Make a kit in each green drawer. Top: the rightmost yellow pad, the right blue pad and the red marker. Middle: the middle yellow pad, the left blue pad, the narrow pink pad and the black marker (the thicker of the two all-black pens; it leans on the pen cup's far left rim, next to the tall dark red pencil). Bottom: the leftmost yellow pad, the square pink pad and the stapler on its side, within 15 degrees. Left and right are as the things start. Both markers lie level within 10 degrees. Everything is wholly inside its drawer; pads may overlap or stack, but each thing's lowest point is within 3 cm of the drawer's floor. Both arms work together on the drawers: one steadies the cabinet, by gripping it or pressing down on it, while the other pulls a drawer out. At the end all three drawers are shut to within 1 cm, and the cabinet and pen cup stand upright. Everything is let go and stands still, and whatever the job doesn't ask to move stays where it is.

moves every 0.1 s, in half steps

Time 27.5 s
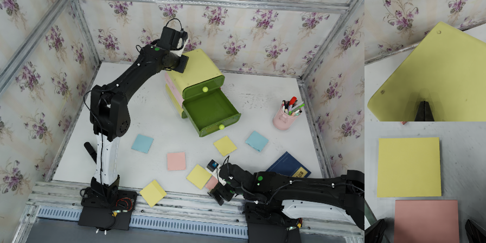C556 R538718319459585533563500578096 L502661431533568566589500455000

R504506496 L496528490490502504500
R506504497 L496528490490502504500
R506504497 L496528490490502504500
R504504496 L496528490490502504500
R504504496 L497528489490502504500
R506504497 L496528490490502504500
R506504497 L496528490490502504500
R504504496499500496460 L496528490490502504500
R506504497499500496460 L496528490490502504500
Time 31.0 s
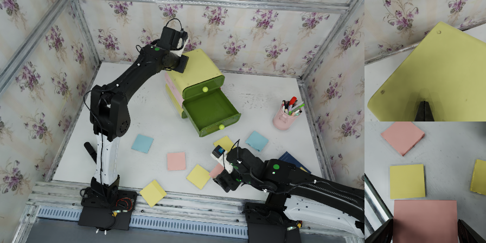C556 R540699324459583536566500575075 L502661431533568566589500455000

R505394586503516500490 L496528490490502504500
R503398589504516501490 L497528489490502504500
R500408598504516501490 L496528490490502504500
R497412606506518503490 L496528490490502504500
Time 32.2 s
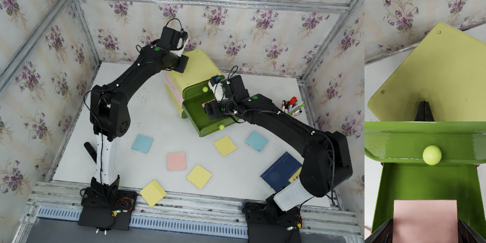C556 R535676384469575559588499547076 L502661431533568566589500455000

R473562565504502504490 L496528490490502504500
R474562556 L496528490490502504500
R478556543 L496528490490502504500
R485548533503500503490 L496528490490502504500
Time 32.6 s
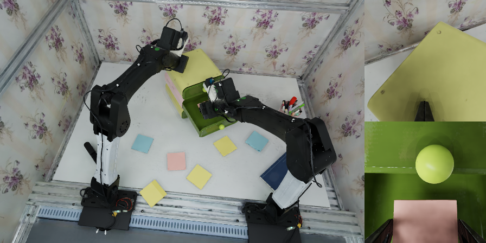C556 R531687393470574560589499546076 L502661431533568566589500455000

R490538521500500503490 L496528490490502504500
R493538513 L496528490490502504500
R499532507497500500515 L496528490490502504500
R500526503496500499515 L496528490490502504500
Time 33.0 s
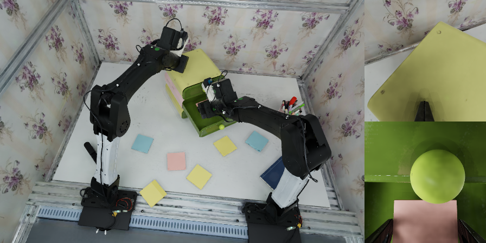C556 R530689395469573561589499546082 L502661431533568566589500455000

R501524499496500499514 L496528490490502504500
R501524499 L496528490490502504500
R501524499 L497528489490502504500
R501524499 L496528490490502504500
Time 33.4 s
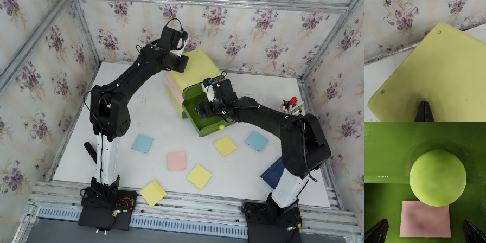C556 R530690395469573560589499546090 L502661431533568566589500455000

R503522497 L496528490490502504500
R501514496 L496528490490502504500
R501508496 L496528490490502504500
R501506496 L496528490490502504500
R501508496 L496528490490502504500
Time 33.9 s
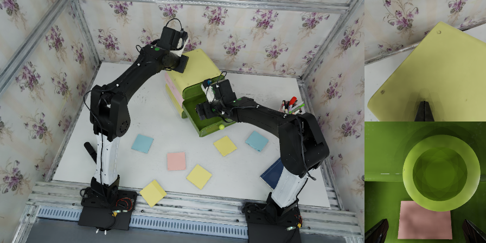C556 R530692395469574560589500546090 L502661431533568566589500455000

R501506496 L496528490490502504500
R501504499 L496528490490502504500
L497528489490502504500
L497528489490502504500
L496528490490502504500
L496528490490502504500
L496528490490502504500
L496528490490502504500
R515480470493500496500 L496528490490502504500
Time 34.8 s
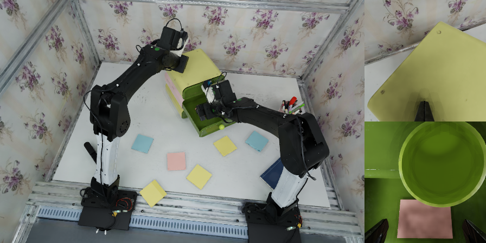C556 R530692395469575559589500546090 L502661431533568566589500455000

R530458440486500492500 L496528490490502504500
R540408413489500495500 L496528490490502504500
R542358402499498499500 L496528490490502504500
R531358379506492503500 L496528490490502504500
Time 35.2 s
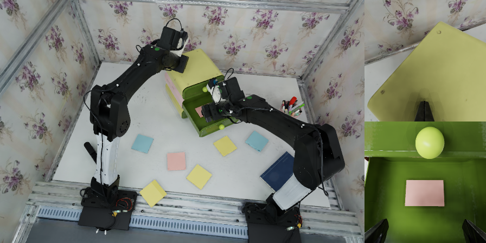C556 R535680385471577557589500546090 L502661431533568566589500455000

R519386360506486503500 L496528490490502504500
R499452343501478501500 L496528490490502504500
R489508333499474499500 L496528490490502504500
R482560346496474499505 L496528490490502504500
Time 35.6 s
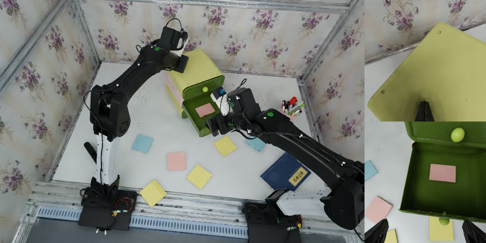C556 R534671361461574555582500558091 L502661431533568566589500455000

R477582363497474500505 L496528490490502504500
R471592386501478501505 L496528490490502504500
R463594403506480506500 L496528490490502504500
R463596409506482506500 L496528490490502504500
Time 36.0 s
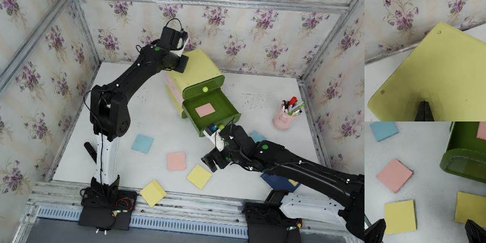C556 R531692338456579543571501571096 L502661431533568566589500455000

R465598410504482507500 L496528490489502503500
R472584420504482504500 L496528490490502504500
R479570430503484503500 L496528490490502504500
R481532465506492506500 L496528490490502504500
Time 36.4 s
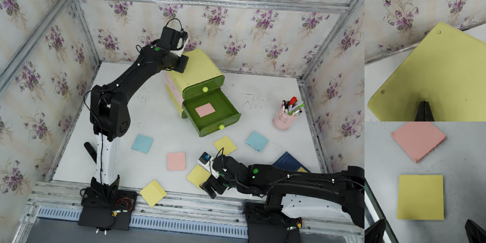C556 R529709323454581535561500579096 L502661431533568566589500455000

R484504493507500507500 L496528490490502504500
R486484512509506508500 L496528490490502504500
R489482511507506507500 L496528490490502504500
R494486509506504506500 L496528490490502504500
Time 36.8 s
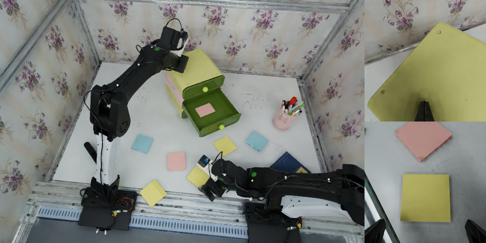C556 R528711322452580535560500580096 L502661431533568566589500455000

R494488506504502504500 L496528490490502504500
R496488504 L496528490490502504500
R497490503 L496528490490502504500
R499492501 L496528490490502504500
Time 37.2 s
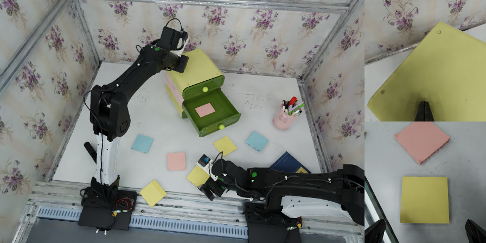C556 R527710322452579537561500579096 L502661431533568566589500455000

R499494501 L496528490490502504500
L496528490490502504500
L496528490490502504500
L496528490490502504500
R482510507501500504500 L496528490490502504500
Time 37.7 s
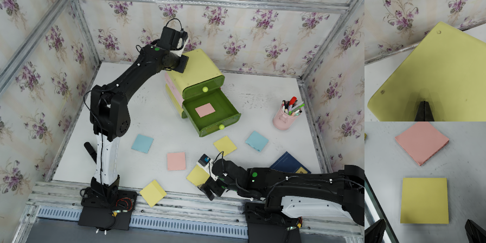C556 R527709323451579538561500579096 L502661431533568566589500455000

R466522517503502508500 L496528490490502504500
R472540515503502506500 L496528490490502504500
R485548510503500503500 L496528490490502504500
R497542503501500501500 L496528490490502504500
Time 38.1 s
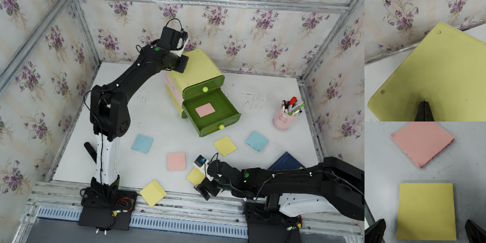C556 R524715324451579538561500579096 L502661431533568566589500455000

R503536500500500500500 L496528490489502503500
R503522500 L496528490490502504500
R503514500 L496528490490502504500
R504510499 L496528490490502504500
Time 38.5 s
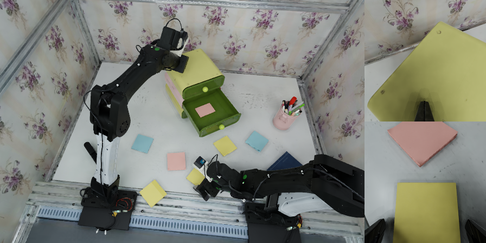C556 R524717324450578538561500579096 L502661431533568566589500455000

R507512498 L496528490490502504500
R508514497 L496528490490502504500
R511516497 L496528490490502504500
R510514496 L496528490489502503500
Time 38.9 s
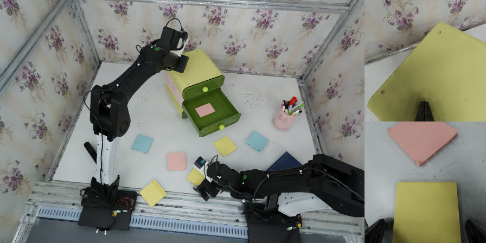C556 R524718324450578538561500579096 L502661431533568566589500455000

R507508498 L496528490490502504500
R506508497 L497528489490502504500
R506506497 L496528490490502504500
R506506497 L496528490490502504500
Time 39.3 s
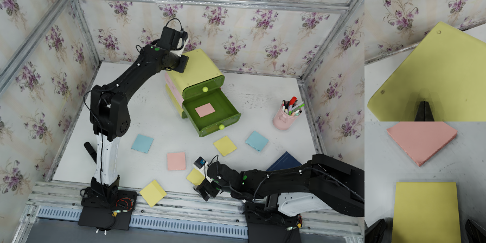C556 R524718324450578539561500579096 L502661431533568566589500455000

R506506497 L496528490489502503500
R506506497 L497528489489502503500
R506506497 L496528490490502504500
R506506497 L496528490490502504500
R506506497 L496528490490502504500
R506506497 L496528490490502504500
R506506497 L496528490490502504500
R504506496499500496460 L496528490490502504500
R504506496499500496460 L496528490489502503500
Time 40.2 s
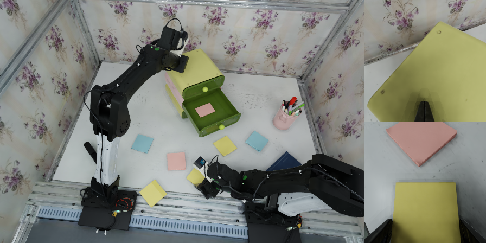C556 R524718324450577539561500579078 L502661431533568566589500455000

R506506497497500497460 L496528490490502504500
R506506497497500497460 L497528489490502504500
R506506497499500496460 L496528490490502504500
R504506496499498496460 L496528490490502504500
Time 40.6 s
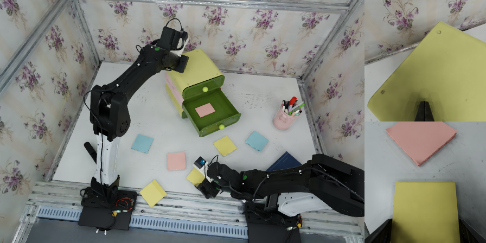C556 R524718324450577539562500579077 L502661431533568566589500455000

R508480494 L496528490490502504500
R513454490 L496528490490502504500
R514432488 L496528490490502504500
R504416493 L496528490489502503500
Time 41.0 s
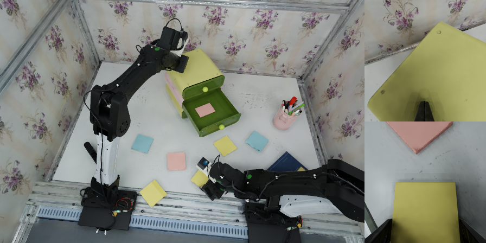C556 R529715322455582536561499579077 L502661431533568566589500455000

R484424502504500510490 L496528490490502504500
R479442507506500511490 L497528489490502504500
R479460507506500511490 L496528490490502504500
R473462510506500514490 L496528490489502503500
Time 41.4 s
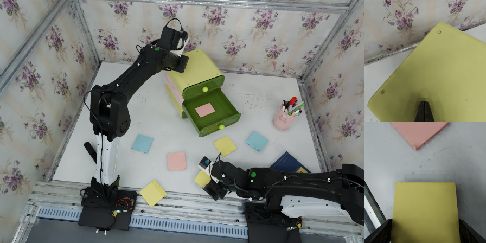C556 R531713321458584535561498579077 L502661431533568566589500455000

R465456513507500518490 L496528490490502504500
R461452515510500521490 L496528490490502504500
R462454516509500520490 L496528490490502504500
R469464515507502518490 L496528490490502504500
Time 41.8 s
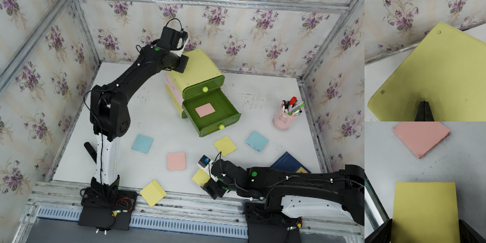C556 R528709321454581536561499580077 L502661431533568566589500455000

R482478510506502511490 L496528490490502504500
R492492506503502506490 L496528490490502504500
R497496503 L496528490490502504500
L496528490490502504500
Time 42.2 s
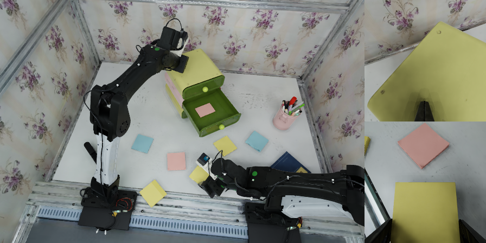C556 R526707322451579537561500579077 L502661431533568566589500455000

L496528490489502503500
L496528490489502503500
R524476507498502493490 L497528489490502504500
R548452513497506486490 L496528490490502504500
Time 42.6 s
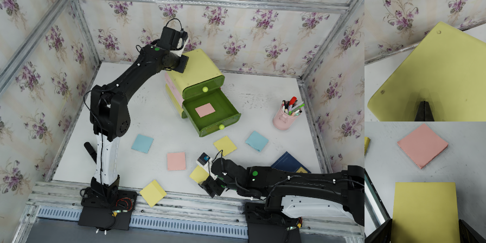C556 R526707322451579538561500579077 L502661431533568566589500455000

R552402542501512493490 L496528490490502504500
R550378563504514499490 L496528490490502504500
R547380587503518500490 L497528489490502504500
R541390601503518500490 L496528490489502503500
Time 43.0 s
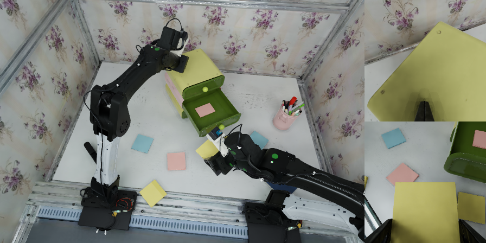C556 R531683335452572550572500570077 L502661431533568566589500455000

R531416620503520500490 L496528490489502503500
R522434635503520500490 L497528489490502504500
R511464650503520503490 L496528490490502504500
R499480661506520506490 L496528490490502504500
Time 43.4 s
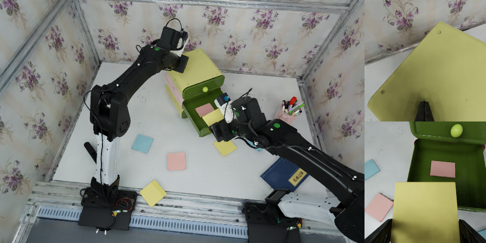C556 R537669363462569561585499553077 L502661431533568566589500455000

R485508661507516507490 L496528490490502504500
R477524659509514506490 L496528490490502504500
R469546629509506506490 L496528490489502503500
R468558602507502504490 L496528490490502504500
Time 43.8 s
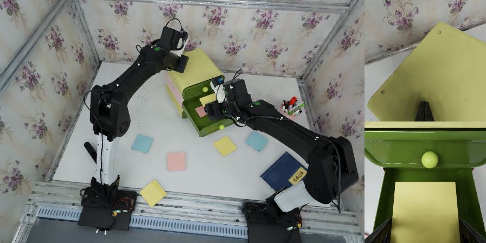C556 R535675384468569565589499545077 L502661431533568566589500455000

R470566574504498504490 L496528490490502504500
R470568563 L496528490490502504500
R477560550503496503490 L496528490490502504500
R482552538 L496528490490502504500
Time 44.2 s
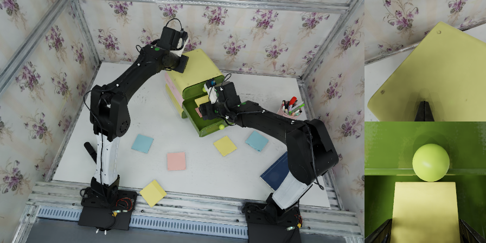C556 R531688393469570565590499544077 L502661431533568566589500455000

R489538526501496501490 L496528490489502503500
R493530518 L496528490490502504500
R497524511499496501515 L496528490490502504500
R499520507497496500515 L496528490489502503500
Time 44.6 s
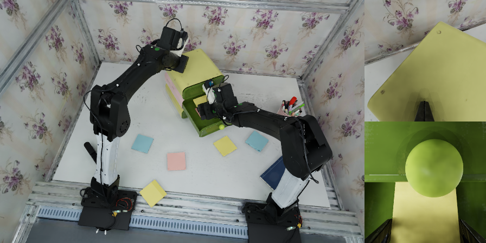C556 R530691396468568566590500544084 L502661431533568566589500455000

R500518503497496500514 L496528490490502504500
R499518501 L496528490490502504500
R500520500 L496528490490502504500
R500520500496496499500 L496528490489502503500
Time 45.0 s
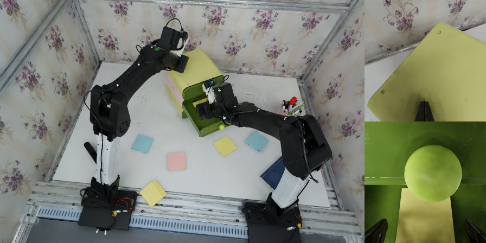C556 R530691396467568566590500544091 L502661431533568566589500455000

R501520499496496499500 L496528490489502503500
R501514499 L497528489490502504500
R500508497 L496528490490502504500
R500504497 L496528490490502504500
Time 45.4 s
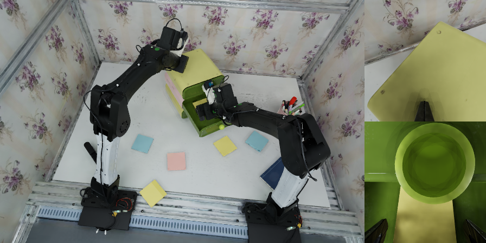C556 R530693397467569565589500546091 L502661431533568566589500455000

L496528490489502503500
R501504499 L496528490489502503500
R501504499 L497528489490502504500
R501504499 L496528490490502504500
R501504499 L496528490490502504500
R501504499 L496528490490502504500
R501504499 L496528490489502503500
R501504499 L496528490490502504500
R501504499 L497528489490502504500
R517486471491500494500 L496528490490502504500
R529468444484502490500 L496528490489502503500
R534416425490500493500 L496528490489502503500
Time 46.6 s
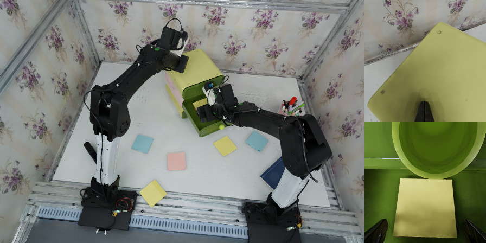C556 R531692393468573561589500546091 L502661431533568566589500455000

R531358419500498500500 L496528490490502504500
R472356425507484504500 L496528490490502504500
R413380435507472504500 L496528490489502503500
R358434440503458500500 L496528490489502503500
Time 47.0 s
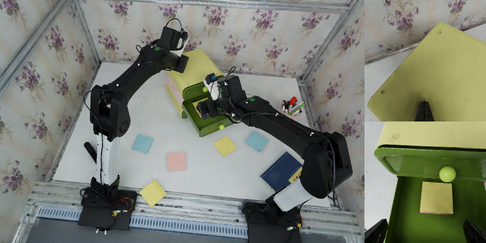C556 R529672385463568563586500551091 L502661431533568566589500455000

R341476440499454499500 L496528490490502504500
R345514444497452497500 L496528490490502504500
R346528446499452499500 L496528490490502504500
R351540447503452500505 L496528490489502503500
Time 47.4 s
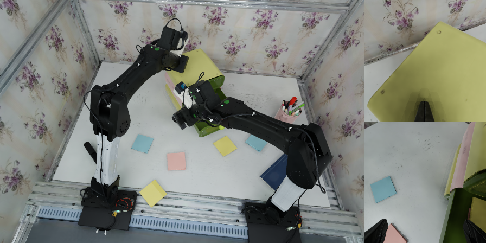C556 R500676375448571548568500573092 L502661431533568566589500455000

R348542453506450506505 L496528490489502503500
R359558458507452507500 L496528490490502504500
R367572462507452507500 L497528489490502504500
R386588465506454506500 L496528490489502503500
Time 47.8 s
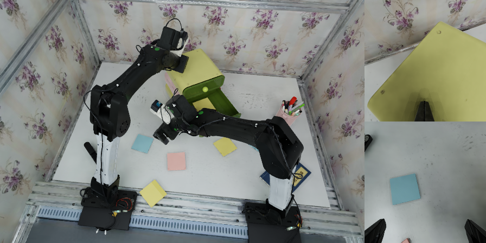C556 R481693367440573533549500587096 L502661431533568566589500455000

R396596466504456507500 L496528490490502504500
R419586474503464506500 L496528490490502504500
R433572480503472506500 L496528490490502504500
R452526489503482508500 L496528490489502503500
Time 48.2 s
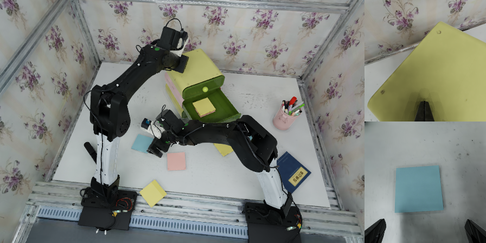C556 R472713363438576521534502594096 L502661431533568566589500455000

R462490496506488511500 L496528490489502503500
R469468500506492511500 L496528490490502504500
R473466502506494511500 L497528489490502504500
R479472499504496507500 L496528490489502503500
